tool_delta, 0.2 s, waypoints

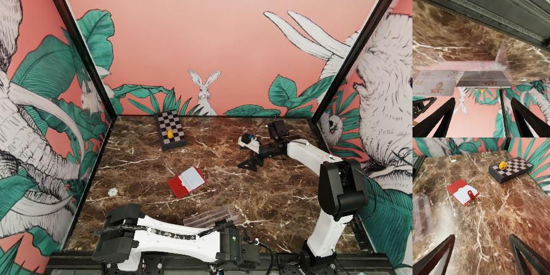R 161 747 510, -79 59 15, 19 2 98, 92. L 3 738 206, -21 81 55, -93 -1 -36, 92. Camera 878, 1 77 64, 100 -2 0

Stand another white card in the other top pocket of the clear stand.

R500500500500500500501 L471506469500521501499
